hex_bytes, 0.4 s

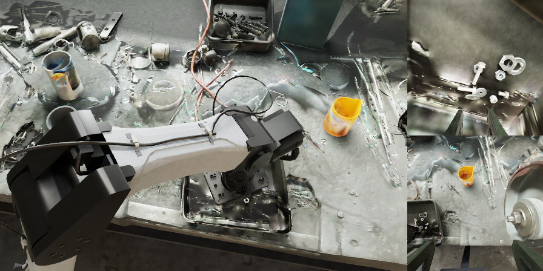R 331 400 230, 9 88 46, 98 -2 -17, 92. L 77 658 223, 4 100 0, 93 -4 36, 30. Camera 707, 2 88 47, 100 -3 0

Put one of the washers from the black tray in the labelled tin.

8008008008008008000007DC7FD8DC8647F37EFAD4
